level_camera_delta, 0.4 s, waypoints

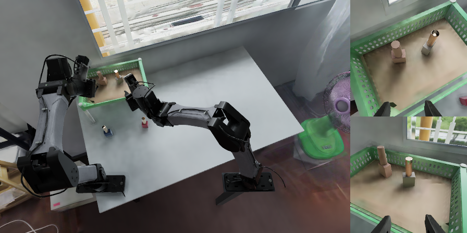R -197 742 527, -58 31 75, 79 -1 61, 42. L -344 697 518, 15 75 65, 98 -1 -21, 42. Camera 937, -1 88 47, 100 1 0

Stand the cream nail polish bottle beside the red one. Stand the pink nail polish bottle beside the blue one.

R475492535500499501501 L495487537496491501501
